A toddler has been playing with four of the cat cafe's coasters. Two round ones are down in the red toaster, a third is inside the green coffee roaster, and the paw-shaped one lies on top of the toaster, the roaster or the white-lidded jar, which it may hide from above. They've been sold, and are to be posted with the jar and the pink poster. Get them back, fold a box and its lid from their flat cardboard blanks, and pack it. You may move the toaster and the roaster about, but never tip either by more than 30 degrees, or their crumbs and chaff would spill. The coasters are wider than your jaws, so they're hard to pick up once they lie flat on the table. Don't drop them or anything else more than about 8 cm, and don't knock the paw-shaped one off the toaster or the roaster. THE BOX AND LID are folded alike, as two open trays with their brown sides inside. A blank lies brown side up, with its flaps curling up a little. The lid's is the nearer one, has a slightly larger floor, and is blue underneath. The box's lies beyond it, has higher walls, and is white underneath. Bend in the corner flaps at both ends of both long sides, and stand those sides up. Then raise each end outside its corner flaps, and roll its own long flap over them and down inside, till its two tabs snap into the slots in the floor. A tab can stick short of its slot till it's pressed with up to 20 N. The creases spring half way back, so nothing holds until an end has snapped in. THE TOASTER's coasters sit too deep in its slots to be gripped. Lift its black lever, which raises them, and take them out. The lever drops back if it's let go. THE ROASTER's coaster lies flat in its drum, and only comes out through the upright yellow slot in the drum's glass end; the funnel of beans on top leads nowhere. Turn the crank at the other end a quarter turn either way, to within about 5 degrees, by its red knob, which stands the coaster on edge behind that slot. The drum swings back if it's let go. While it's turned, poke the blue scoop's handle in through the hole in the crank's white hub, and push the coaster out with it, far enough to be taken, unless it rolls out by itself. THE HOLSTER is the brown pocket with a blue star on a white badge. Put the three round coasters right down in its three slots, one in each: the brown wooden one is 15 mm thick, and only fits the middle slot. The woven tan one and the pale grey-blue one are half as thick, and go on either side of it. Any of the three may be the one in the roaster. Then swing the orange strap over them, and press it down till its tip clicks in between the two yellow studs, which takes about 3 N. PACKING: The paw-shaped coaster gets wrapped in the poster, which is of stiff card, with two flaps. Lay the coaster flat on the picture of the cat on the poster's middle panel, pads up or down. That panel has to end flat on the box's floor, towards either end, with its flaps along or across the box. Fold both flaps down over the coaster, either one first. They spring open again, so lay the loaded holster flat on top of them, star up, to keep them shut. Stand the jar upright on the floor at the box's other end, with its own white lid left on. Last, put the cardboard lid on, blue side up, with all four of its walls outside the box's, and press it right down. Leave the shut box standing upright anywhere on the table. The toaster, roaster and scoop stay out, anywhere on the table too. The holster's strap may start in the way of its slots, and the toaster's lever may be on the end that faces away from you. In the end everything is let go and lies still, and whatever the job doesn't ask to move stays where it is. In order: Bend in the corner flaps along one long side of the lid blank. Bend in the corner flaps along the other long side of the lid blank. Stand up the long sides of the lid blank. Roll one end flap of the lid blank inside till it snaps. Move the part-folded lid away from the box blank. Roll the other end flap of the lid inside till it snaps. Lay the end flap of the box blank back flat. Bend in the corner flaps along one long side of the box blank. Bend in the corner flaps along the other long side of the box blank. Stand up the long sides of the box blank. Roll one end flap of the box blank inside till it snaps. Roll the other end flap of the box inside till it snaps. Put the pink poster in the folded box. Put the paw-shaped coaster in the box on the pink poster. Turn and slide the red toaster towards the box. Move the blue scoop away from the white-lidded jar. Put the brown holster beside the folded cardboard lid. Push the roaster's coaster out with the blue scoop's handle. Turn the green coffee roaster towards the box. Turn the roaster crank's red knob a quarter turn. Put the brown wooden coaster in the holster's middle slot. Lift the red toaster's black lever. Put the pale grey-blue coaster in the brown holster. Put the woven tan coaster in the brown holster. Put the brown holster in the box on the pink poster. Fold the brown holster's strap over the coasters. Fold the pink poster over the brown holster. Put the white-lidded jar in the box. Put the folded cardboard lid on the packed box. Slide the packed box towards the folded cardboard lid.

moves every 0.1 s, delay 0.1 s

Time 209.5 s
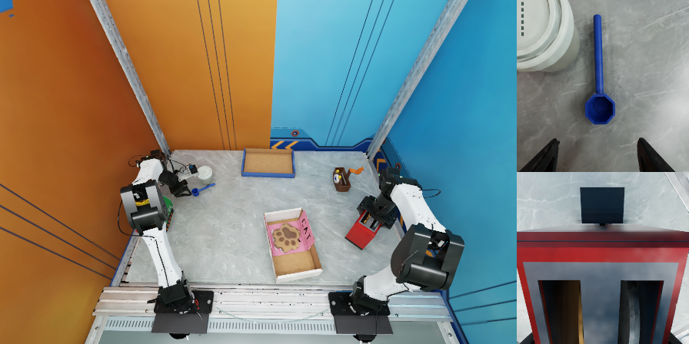C551 R608691340508600505570497428078 L417704391538590520547500412066

R475485469503528496490
R476487469503528496490
R477489468503529497490
R478489467503529497490
R478489467503528497490
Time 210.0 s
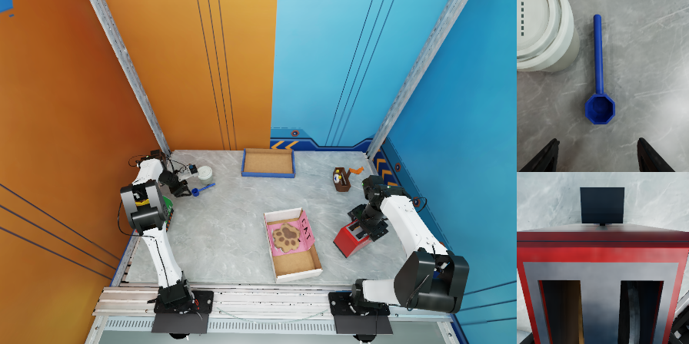C551 R595689329511599502544497410078 L417704391538590520547500412066

R478490468503527497490
R480491472502523497490
R484493476502520497490
R491493487502513497490
R497494495503508497490
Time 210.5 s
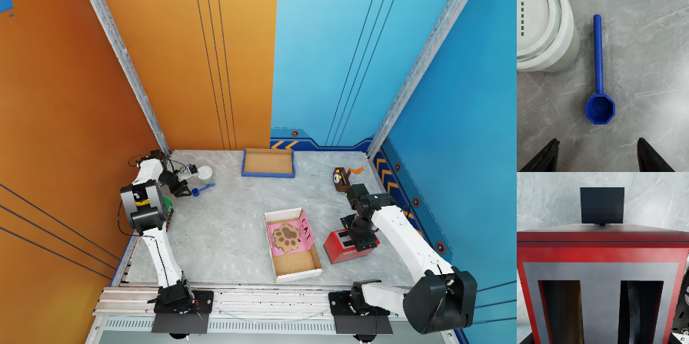C551 R584689320511599500519497402078 L417704391538590520547500412066

R502494498503504497490
R503496499503501497490
R503503499502500497490
R503510499502499498490
R503507499502498498490
